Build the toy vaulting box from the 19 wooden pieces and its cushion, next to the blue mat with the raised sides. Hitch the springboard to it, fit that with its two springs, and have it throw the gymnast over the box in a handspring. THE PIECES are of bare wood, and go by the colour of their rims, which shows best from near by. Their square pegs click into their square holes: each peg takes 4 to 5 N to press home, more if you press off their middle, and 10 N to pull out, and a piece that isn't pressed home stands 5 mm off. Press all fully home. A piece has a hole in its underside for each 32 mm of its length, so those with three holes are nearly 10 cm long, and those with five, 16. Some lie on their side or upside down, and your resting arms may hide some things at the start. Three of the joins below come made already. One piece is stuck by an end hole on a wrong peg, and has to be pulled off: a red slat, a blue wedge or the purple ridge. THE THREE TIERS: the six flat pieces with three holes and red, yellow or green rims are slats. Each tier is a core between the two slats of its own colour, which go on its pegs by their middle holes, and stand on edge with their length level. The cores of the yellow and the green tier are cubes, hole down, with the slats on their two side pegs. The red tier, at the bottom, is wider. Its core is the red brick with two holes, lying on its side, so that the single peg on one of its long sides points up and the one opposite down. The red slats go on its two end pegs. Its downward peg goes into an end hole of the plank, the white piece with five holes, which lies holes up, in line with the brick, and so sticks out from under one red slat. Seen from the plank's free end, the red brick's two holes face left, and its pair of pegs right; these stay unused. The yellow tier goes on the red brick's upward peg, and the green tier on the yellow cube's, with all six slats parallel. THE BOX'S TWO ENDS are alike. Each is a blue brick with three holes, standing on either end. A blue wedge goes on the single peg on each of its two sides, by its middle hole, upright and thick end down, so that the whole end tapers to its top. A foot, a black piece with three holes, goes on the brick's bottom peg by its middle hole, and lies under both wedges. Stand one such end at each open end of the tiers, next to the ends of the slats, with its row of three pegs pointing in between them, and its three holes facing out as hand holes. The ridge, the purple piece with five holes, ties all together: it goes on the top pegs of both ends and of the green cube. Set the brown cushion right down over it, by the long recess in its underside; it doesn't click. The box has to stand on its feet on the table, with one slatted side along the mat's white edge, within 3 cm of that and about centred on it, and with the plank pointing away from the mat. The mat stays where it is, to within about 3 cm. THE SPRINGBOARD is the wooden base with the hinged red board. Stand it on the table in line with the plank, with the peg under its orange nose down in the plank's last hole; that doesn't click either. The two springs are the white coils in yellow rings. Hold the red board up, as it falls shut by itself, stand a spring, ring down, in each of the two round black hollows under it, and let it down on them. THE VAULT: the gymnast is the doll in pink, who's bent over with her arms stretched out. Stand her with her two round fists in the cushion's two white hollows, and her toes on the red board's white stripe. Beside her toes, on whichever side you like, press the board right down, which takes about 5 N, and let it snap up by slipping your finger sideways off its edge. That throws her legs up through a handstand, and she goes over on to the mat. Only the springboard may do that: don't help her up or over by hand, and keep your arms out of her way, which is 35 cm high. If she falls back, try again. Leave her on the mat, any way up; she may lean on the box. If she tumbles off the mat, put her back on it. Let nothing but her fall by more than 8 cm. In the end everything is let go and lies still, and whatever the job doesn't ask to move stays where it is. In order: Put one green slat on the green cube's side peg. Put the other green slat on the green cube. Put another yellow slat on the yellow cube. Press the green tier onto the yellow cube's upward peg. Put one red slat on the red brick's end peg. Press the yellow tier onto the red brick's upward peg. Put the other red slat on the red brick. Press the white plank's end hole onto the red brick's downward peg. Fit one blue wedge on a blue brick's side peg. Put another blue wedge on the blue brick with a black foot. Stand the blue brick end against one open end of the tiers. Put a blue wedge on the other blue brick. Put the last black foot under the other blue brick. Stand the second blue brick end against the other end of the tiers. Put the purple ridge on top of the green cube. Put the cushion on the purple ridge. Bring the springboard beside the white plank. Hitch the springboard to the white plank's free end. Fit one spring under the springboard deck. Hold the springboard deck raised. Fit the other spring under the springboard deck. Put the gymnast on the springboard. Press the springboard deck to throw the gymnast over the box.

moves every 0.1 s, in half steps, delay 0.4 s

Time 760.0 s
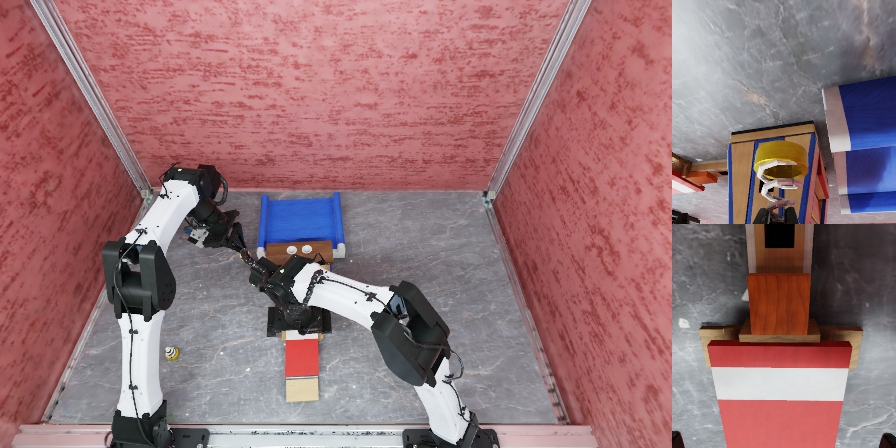C549 R478706342501600500600499503094 L440694395545589492517500599009

R496530500
R494526501
R494520503
R494520503
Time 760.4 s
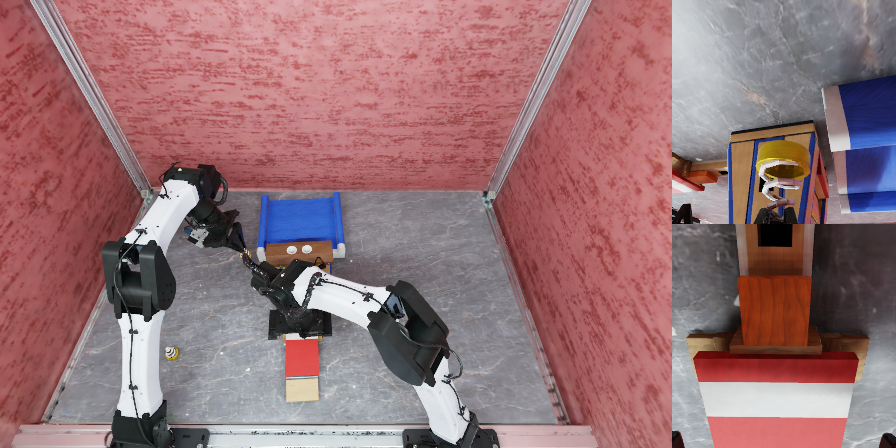C549 R478710342502600500600498503094 L440694395545589492517500599008

R496520500
R496518500
R498516500
R498514500
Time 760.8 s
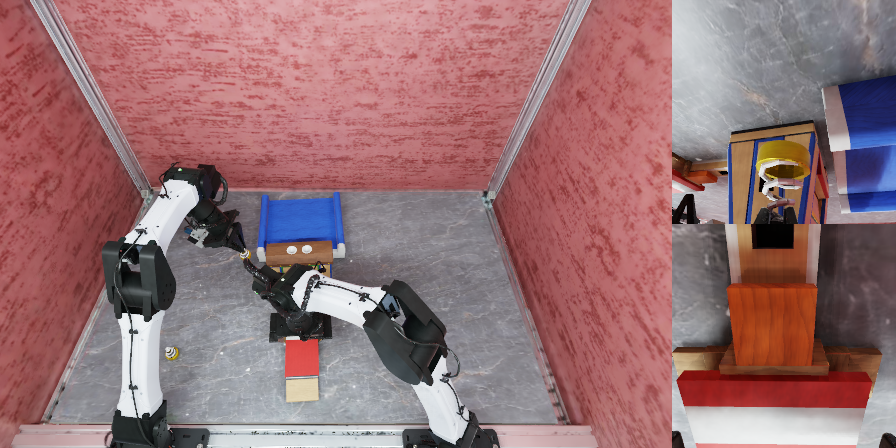C549 R478713342501600500600499503094 L440694395545589492517500599008

R498510498
R498508498
R498506498
R500506498
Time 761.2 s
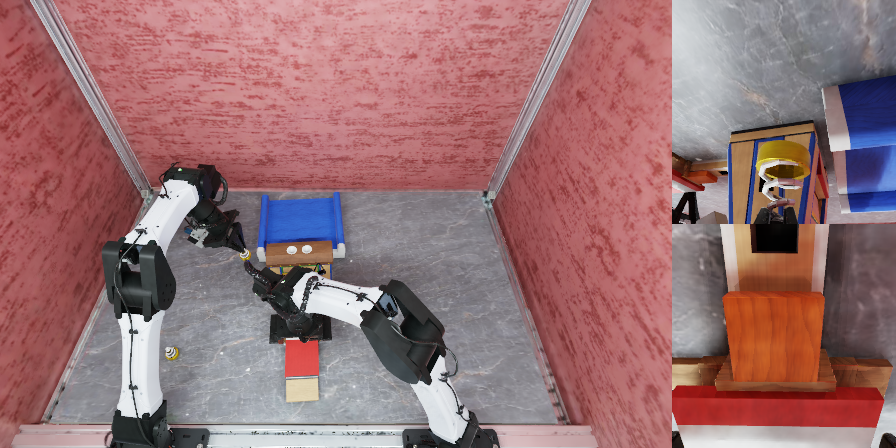C549 R478715343501600500600499503094 L440694395545589492517500599008

R500506498
R500504498
R500504498
R500504498
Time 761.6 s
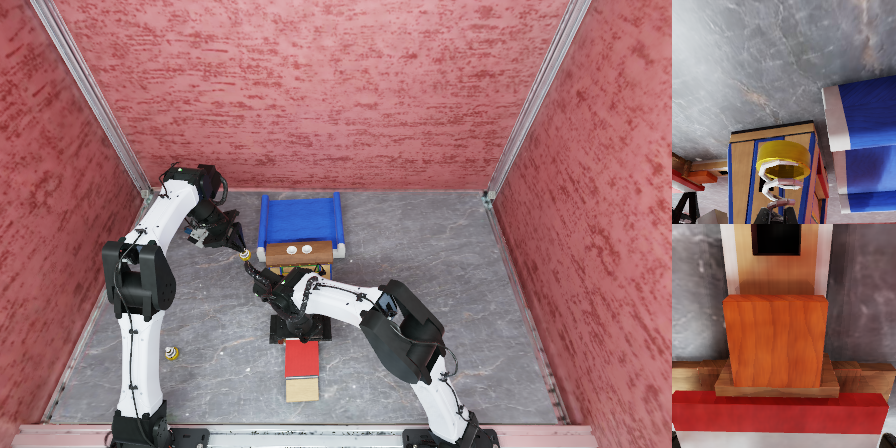C549 R478716343501600500600499503094 L440694395545589492517500599008

R500504498
R500504498
R500504498
R500504498
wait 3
R500500500500500500495
R500500500500500500495
R500500500500500500494
R500500500500500500494
R500500500500500500494
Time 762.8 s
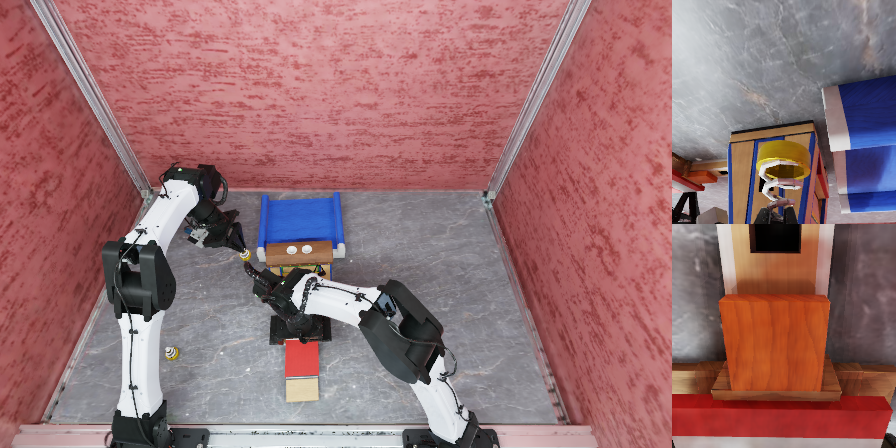C549 R478716342501600500600499503093 L440694395545589492517500599008

R500500500500500500494
R500500500500500500494
R500500500500500500494
R500500500500500500494
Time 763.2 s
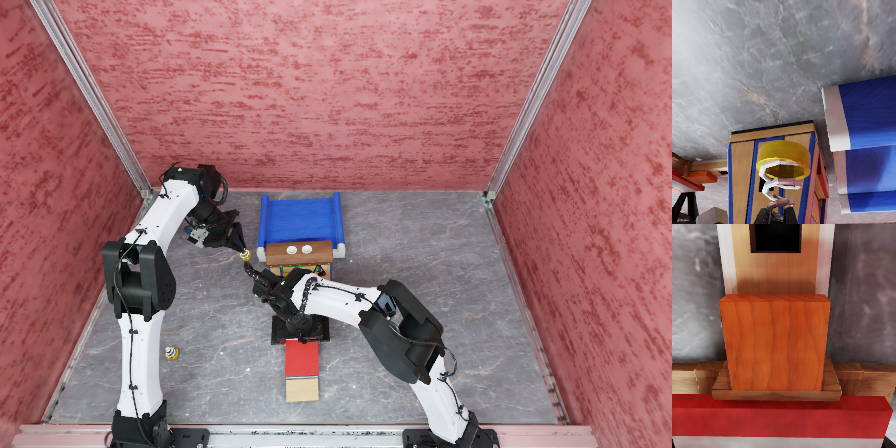C549 R478716342501600500600499503084 L440694395545589492517500599008

R500500500500500498494
R502500500500500498495
R502500500500500498495
R500500500500500498507
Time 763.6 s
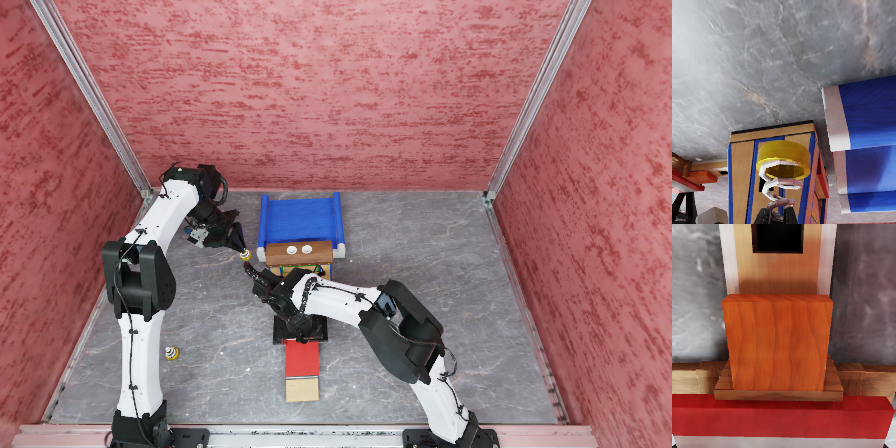C549 R477716342501600500600499503078 L440694395545589492517500599008

hold
hold
hold
R500496500504500500500
